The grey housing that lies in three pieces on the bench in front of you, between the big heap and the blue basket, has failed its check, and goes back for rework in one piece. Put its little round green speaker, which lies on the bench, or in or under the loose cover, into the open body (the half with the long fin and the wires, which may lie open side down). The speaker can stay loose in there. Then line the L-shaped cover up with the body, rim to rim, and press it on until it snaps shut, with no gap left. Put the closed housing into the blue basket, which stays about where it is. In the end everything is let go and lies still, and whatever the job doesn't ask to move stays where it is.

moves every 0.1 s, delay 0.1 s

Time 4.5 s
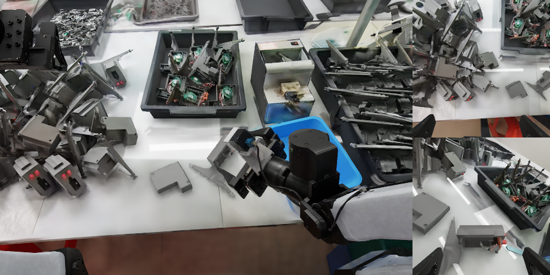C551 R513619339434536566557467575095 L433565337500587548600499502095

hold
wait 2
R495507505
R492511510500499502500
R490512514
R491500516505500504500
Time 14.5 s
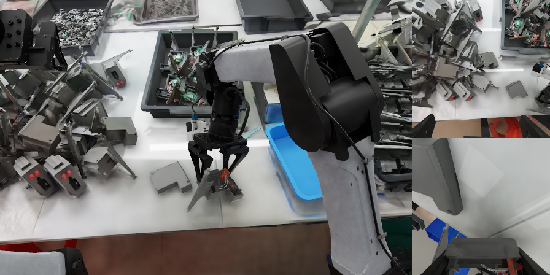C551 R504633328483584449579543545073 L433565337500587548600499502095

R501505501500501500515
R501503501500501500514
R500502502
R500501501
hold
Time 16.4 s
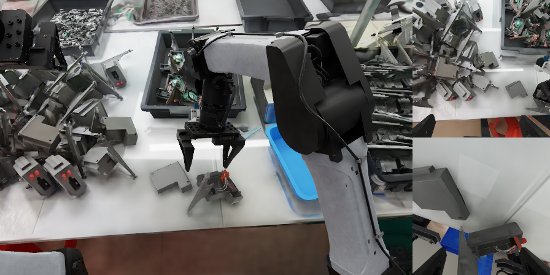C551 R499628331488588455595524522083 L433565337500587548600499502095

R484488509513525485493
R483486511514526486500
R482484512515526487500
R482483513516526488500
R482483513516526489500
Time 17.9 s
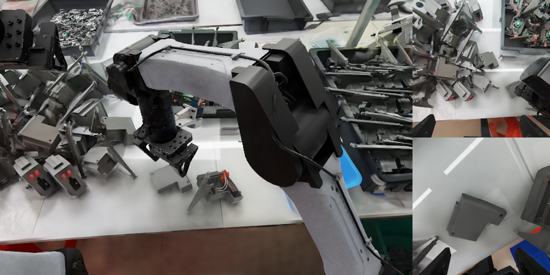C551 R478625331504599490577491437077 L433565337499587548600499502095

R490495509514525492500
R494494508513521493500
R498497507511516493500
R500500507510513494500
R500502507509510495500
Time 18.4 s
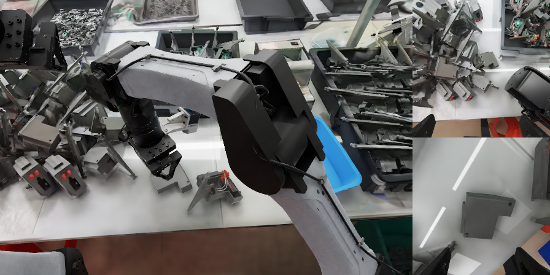C551 R474626331509600499560494420077 L433565337499587548600499502095

R499503507508509495500
R499502508508507496500
R499501508507504497500
R499497508507502498500
R499495508506501499500
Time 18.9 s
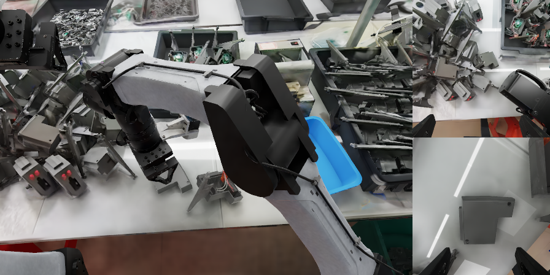C551 R474628331512599500553494415077 L433565337499587548600499502095

R499495508506500499500
R499495508506500499500
R498495507505499499500
R498496505504499500500
R499497503
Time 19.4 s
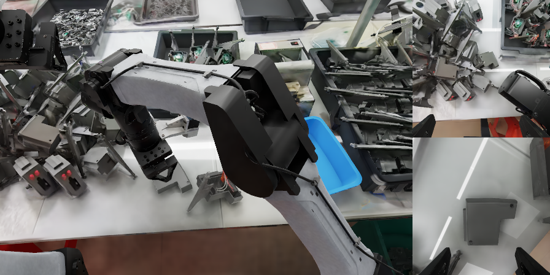C551 R473627333513599505553497415077 L433565337500587548600499502095

hold
hold
hold
hold
R503514499499501501500
R506529500
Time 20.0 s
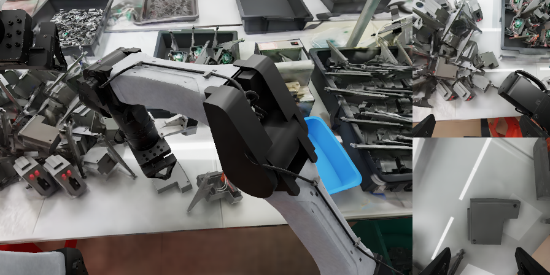C551 R473628333513599506553498415077 L433565337500587548600499502095

R506533500
R501526504500501504500
R496515506502501506500
R496510506501501505500
R497504505501501504500
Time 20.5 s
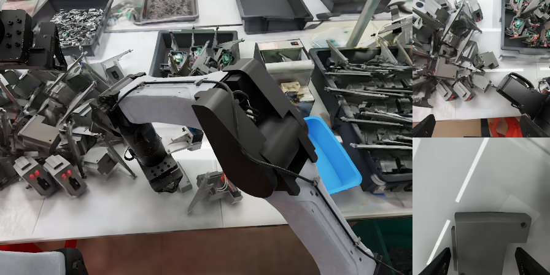C551 R476640332515599505553496415076 L433565337500587548600499502095

R497500504500501504500
R499500502
hold
hold
R501498500
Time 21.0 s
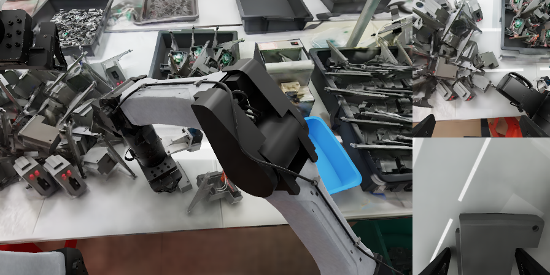C551 R475641333513599506552498415076 L433565337499587548600499502095

R501498499
R501498500
R501498500499500500460
R501498500500500500460
R501498499500499500460
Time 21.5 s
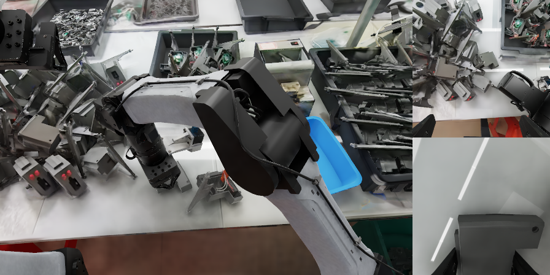C551 R475641333511599505551498414057 L433565337499587548600499502095

R500498498500499500460
R500498498500499500460
R500498499500499500460
R499488499
R499478499
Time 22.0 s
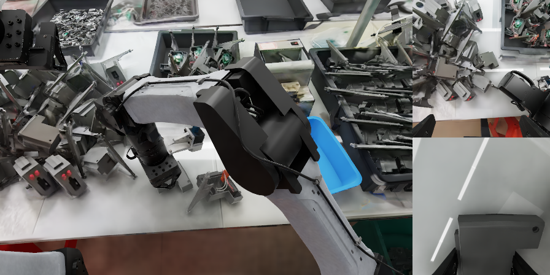C551 R476641333512599504552498414057 L433565337499587548600499502095

R501469513
R501463529
R509460541501500503490
R522466545
R531475515495499498490
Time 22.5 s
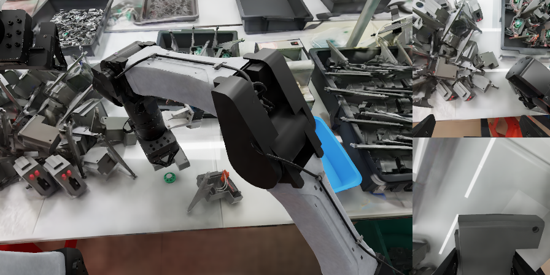C551 R476624345505599508550505414057 L433565337499587548600499502095

R531478486493498497490
R521489475493497497490
R506486481497497500490
R496489494
R496497497
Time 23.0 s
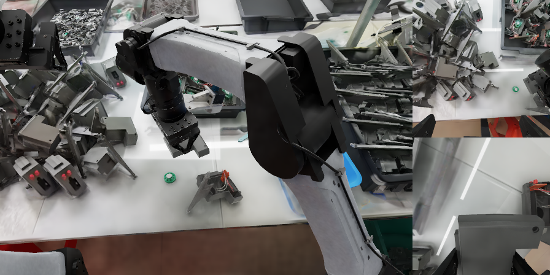C551 R485619343508600503551498414057 L433565337499587548600499502095

R497500497
R497500498
R498500498
hold
hold
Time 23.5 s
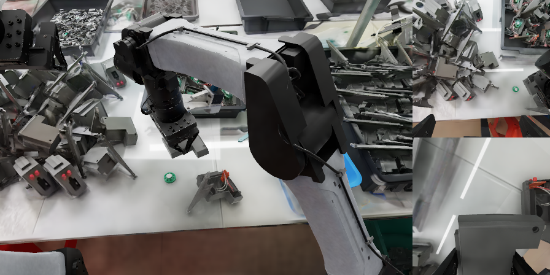C551 R484619342508600503552498414057 L433565337499587548600499502095

hold
hold
R514499503 L507509499498504502460
R529497506499500502490 L513518499495509504460
R541495508 L518525498494512506472
R530492512501501504490 L512517499496509506493
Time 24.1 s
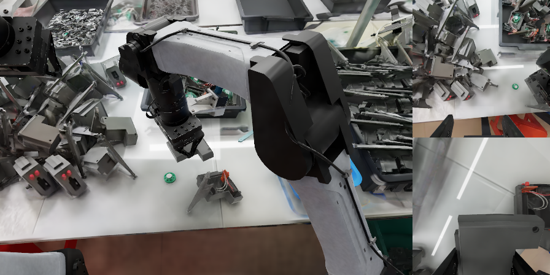C551 R491620341510600499552494415057 L437570337501590544600501495052

R528491514502500505490 L511516499497509506500
R529495513502499505490 L512516500498510507500
R537497510500498505490 L516523498496513507500
R528496511501499504490 L511516499497510506500
R528494514502499505490 L510516500497510506500
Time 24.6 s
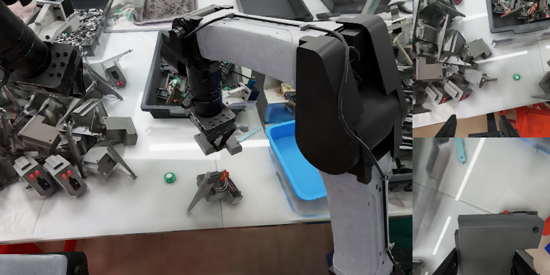C551 R506617344506600497550495414057 L443578336502593536598505481049

R530496512502498505490 L512517500497511506500
R538497510501498505490 L517525499495514506500
R529496510501498504490 L512519499496510505500
R529495512502498504490 L511519500496510505500
R531496511501497504490 L512522501495511505500
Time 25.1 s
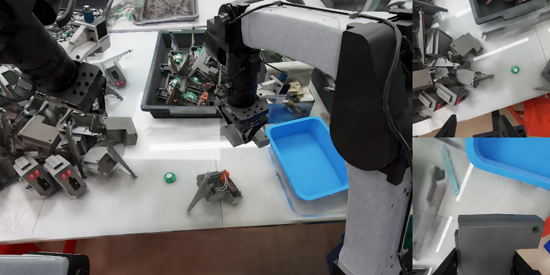C551 R519615348502600497550496414057 L449584336502595532594509467049

R538496510501498504490 L517528500493514506500
R530496509501499503490 L512522500494511504500
R531496509501498503490 L512521500495511504500
R532496508501497504490 L513522499495512504500
R539496508500497504490 L517528498493514505500
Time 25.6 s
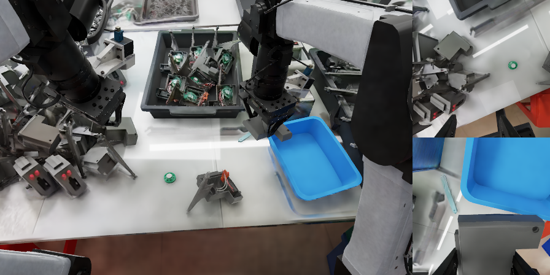C551 R531614351498600496552497415057 L454593336501597526588511453049

R532496506500499503490 L513522498494511504500
R531496505500498503490 L512522499495511503500
R532495505500497503490 L513522499495512503500
R539494507500497504490 L517528497493515504500
R532494507500498503490 L513523498494511503500
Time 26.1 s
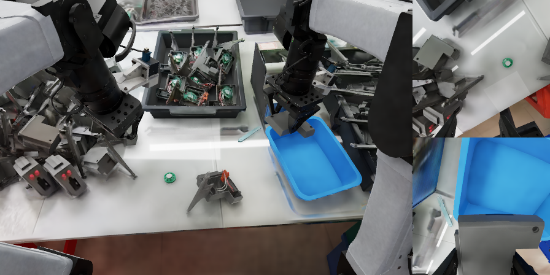C551 R546613353495600494551497414057 L461601335502598518578510439049

R517494506 L515526497493513503500
R503497504501497501490 L518529497492516503500
R497500503 L518528496492515503500
R498501504 L518530495491516503500
R499500504 L517526496493515502500
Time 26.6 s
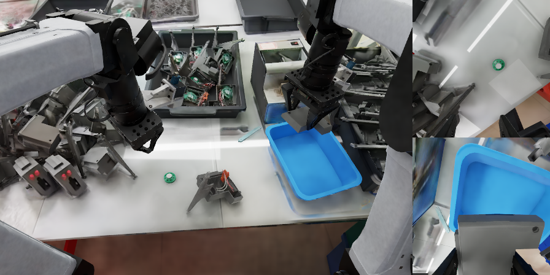C551 R551612353494600494552498415057 L467611335500600510567507426049

R499500504 L517525495493514501500
R500501504 L513521494493511501500
R500502503 L510519494494509500500
R500502502 L507517494495507500500
R500502502 L506517493495506500500
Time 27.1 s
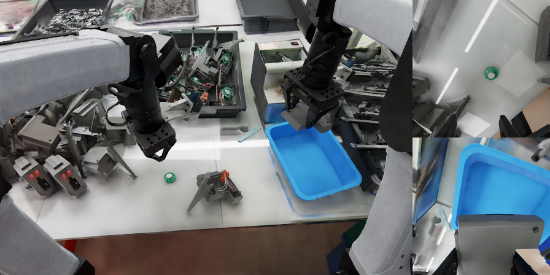C551 R550611354493600495553499415057 L472618336500600506556505417049

R500503502 L505516493495505500500
R500503502 L505514493495505500500
R500502501 L505514493495505500500
L504514492495504500500
L504514491494504500500
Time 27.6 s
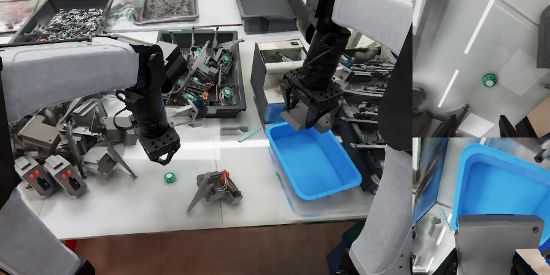C551 R550612354493600494553499415057 L474622336500600505552504415049

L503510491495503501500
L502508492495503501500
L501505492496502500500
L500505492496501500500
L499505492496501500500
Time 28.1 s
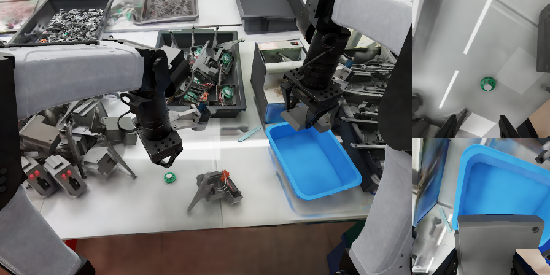C551 R550612354493600495553499415057 L475624336501600504551503414049

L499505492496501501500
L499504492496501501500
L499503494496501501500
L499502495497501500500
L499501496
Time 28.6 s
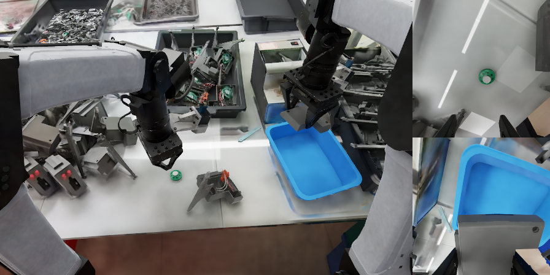C551 R550612354493600495553499415057 L475625335500600500550500413049

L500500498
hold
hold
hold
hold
